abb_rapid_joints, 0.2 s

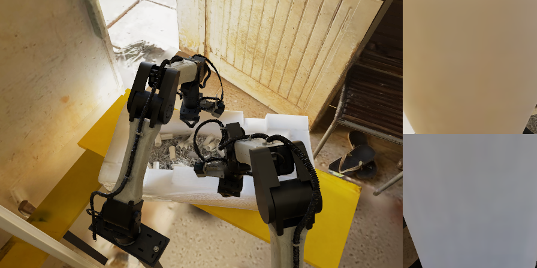R joints 40 125 73 -35 -8 -70, 280 49 113, -5 14 -99, 94 33 0, 69. L joints 8 143 108 -56 2 79, 457 269 113, -2 -4 -100, -95 -33 3, 59. Camera -98 -62 982, 49 26 -83, 47 -88 0
T_ROB_R: MoveAbsJ [39.6,124.5,73.0,-35.3,-7.9,-69.7], vmax, fine, tool0;
T_ROB_R: g_MoveTo 69.3;
T_ROB_L: MoveAbsJ [8.1,143.5,107.8,-55.7,2.3,79.1], vmax, fine, tool0;
T_ROB_L: g_MoveTo 58.9;

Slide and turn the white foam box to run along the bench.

T_ROB_R: MoveAbsJ [38.2,120.9,72.1,-42.9,-10.3,-59.0], vmax, fine, tool0;
T_ROB_R: g_MoveTo 28.1;
T_ROB_L: MoveAbsJ [5.8,142.5,110.6,-57.3,8.4,86.9], vmax, fine, tool0;
T_ROB_L: g_MoveTo 17.2;
